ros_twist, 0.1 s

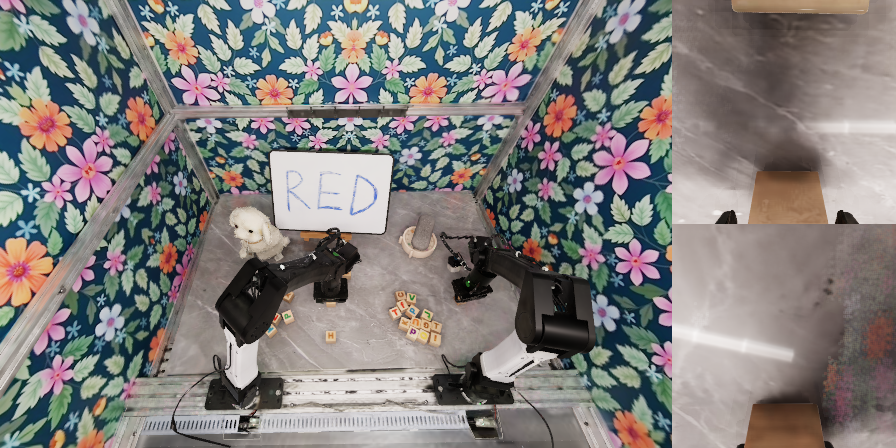R 253 -353 26, -2 0 -100, 23 -97 -1, 29. L 253 75 29, -2 1 -100, 0 -100 -1, 45. Camera -100 61 875, 62 -1 -79, -2 -100 0

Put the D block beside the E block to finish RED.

right_twist: {linear: {x: 0.000, y: 0.000, z: 0.000}, angular: {x: 0.00, y: 0.00, z: 0.00}}
right_gripper: {position: 0.000}
left_twist: {linear: {x: -0.009, y: 0.007, z: 0.009}, angular: {x: 0.02, y: 0.00, z: 0.09}}
left_gripper: {position: 0.046}
